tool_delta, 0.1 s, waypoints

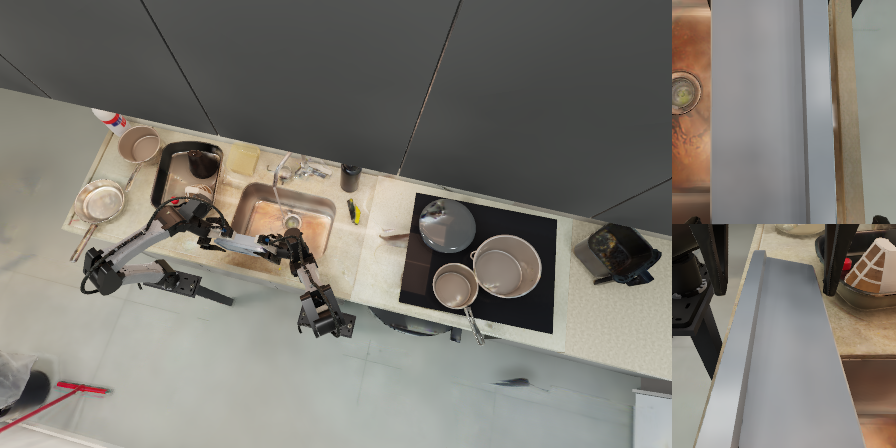R -284 1340 336, -92 32 22, 24 2 97, 51. L -400 1322 356, 55 82 -16, -24 -2 -97, 77. Camera 1477, 0 95 30, 100 0 0

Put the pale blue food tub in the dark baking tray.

R501500500499500501458 L503492516503501499499
